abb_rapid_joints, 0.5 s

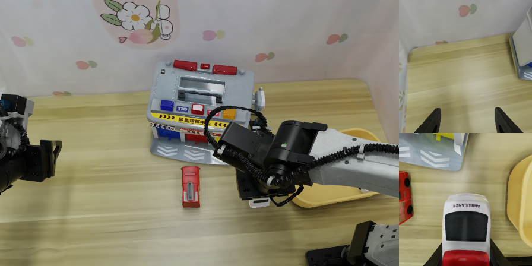R joints 54 81 55 -59 9 56, 168 -127 100, 19 -2 -98, -5 -100 1, 41. L joints 3 53 40 -32 13 13, 284 288 180, 71 -19 -68, -26 -96 0, 62. Camera -47 25 752, 48 -7 -88, -14 -99 0
T_ROB_R: MoveAbsJ [54.1,80.6,55.1,-58.8,9.4,56.1], vmax, fine, tool0;
T_ROB_R: g_MoveTo 41.0;
T_ROB_L: MoveAbsJ [3.3,52.7,40.3,-32.0,13.4,12.9], vmax, fine, tool0;
T_ROB_L: g_MoveTo 62.5;

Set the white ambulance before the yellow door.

T_ROB_R: MoveAbsJ [63.2,95.6,64.3,-55.1,12.9,72.2], vmax, fine, tool0;
T_ROB_R: g_MoveTo 0.0;
T_ROB_L: g_MoveTo 61.9;
